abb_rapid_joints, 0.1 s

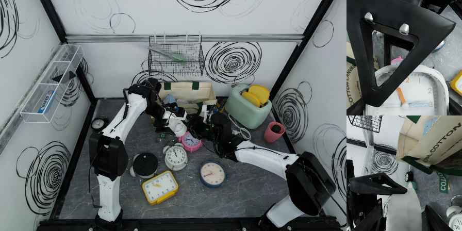R joints 35 92 56 23 -13 70, 378 16 239, 64 74 -22, 9 -36 -93, 63. L joints -19 117 116 -76 43 88, 366 53 232, -7 -70 -71, -93 30 -21, 91. Camera -126 74 886, 64 -1 -77, -1 -100 0
T_ROB_R: MoveAbsJ [35.0,92.1,55.6,22.9,-13.0,69.8], vmax, fine, tool0;
T_ROB_R: g_MoveTo 63.2;
T_ROB_L: MoveAbsJ [-19.5,116.8,116.0,-76.3,42.8,88.1], vmax, fine, tool0;
T_ROB_L: g_MoveTo 90.5;

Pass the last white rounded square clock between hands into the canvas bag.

T_ROB_R: MoveAbsJ [35.0,92.1,55.4,23.1,-13.0,69.8], vmax, fine, tool0;
T_ROB_R: g_MoveTo 24.5;
T_ROB_L: MoveAbsJ [-19.4,117.1,116.3,-76.5,42.8,88.3], vmax, fine, tool0;
T_ROB_L: g_MoveTo 75.1;
